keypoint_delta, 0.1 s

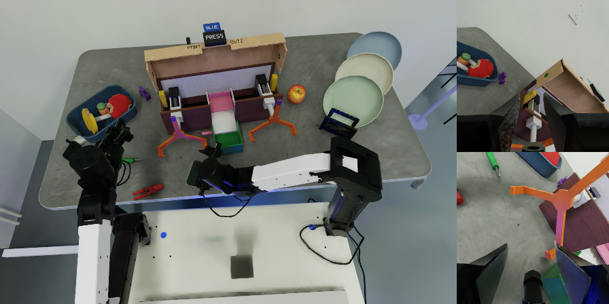R -104 723 354, -56 54 62, 35 -53 77, 58. L -301 559 382, -9 18 98, 69 -70 20, 31. Camera 819, -1 88 47, 100 1 0

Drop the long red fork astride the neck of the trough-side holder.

R489498511489511448471522472 L501500499502499501502499502
